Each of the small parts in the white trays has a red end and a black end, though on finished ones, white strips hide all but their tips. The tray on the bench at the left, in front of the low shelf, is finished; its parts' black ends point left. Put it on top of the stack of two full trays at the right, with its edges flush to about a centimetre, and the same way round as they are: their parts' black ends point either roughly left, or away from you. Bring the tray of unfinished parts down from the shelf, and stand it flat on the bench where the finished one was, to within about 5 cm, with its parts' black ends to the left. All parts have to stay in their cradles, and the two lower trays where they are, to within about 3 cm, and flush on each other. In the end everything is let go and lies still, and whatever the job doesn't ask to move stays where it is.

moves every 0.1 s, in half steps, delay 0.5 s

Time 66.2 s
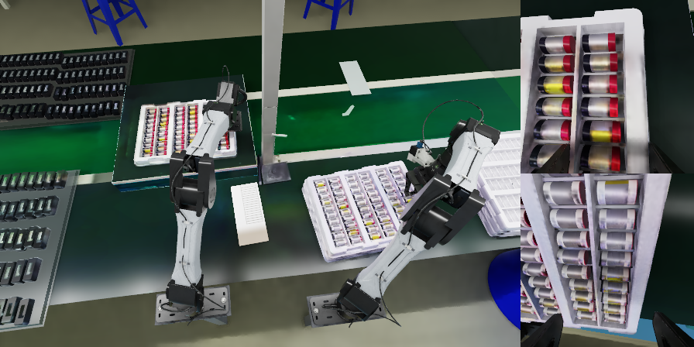C560 R618693348490599489598512517080 L466701423484583553599510514066

R488462499512500499500 L497452510510500507490
R488464499512500499500 L497456510510500507490
R488466499510500499500 L493460511511498509490
R488466501510500499500 L491462511511498509490
R490466501510500499500 L491464511511498509490
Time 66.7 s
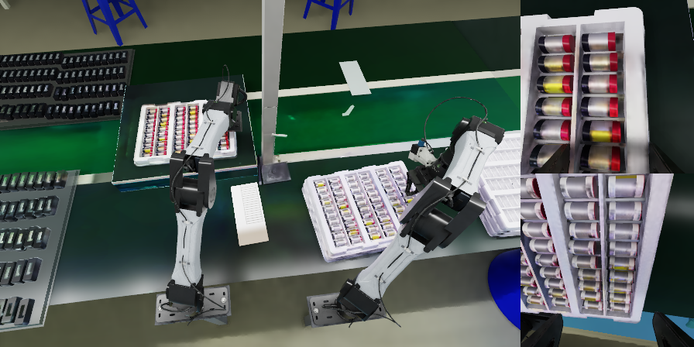C560 R617689347490599490598512517080 L467701422485584552599510513066

R492470501510500501500 L491464511511498509490
R494482502506500500500 L491464511511498509490
R498494504 L491464509511498509490
L489464509509498509490
L485466507509496511490
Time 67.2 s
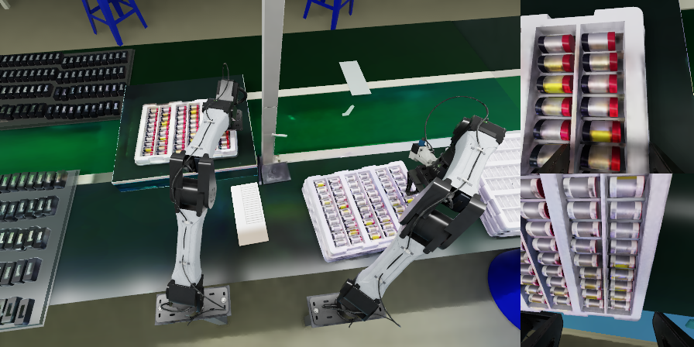C560 R616687346491599491598511517080 L467699422487584552599508512066

L479468508509494511490
L477468508509494509490
L477470506507494509490
L480472504507496509490
L484474503506496506490
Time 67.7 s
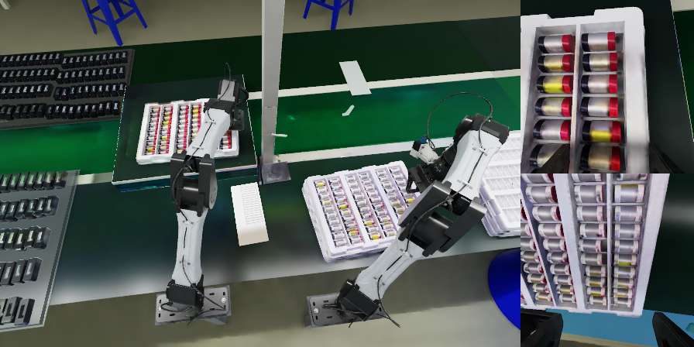C560 R615684346490599494598510517080 L469699423488584553599508511066

L490476501
L494478502
L498480500
L500484498
L500486498
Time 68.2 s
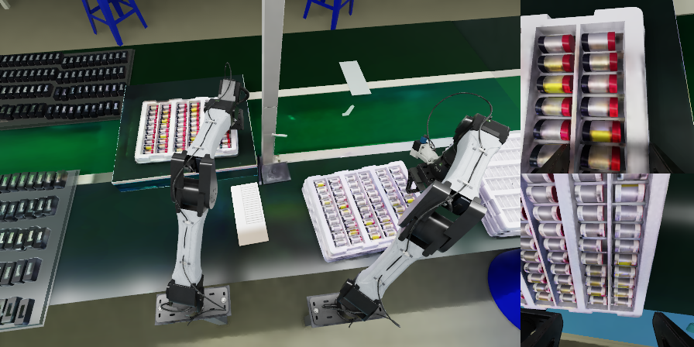C560 R615684346490599494598511517080 L468698423484583554599511512066

L500486498
L490476499498498502490
L482468503496494504490
L483474507500494504490
L483506507500494502490
L483546481492494501490
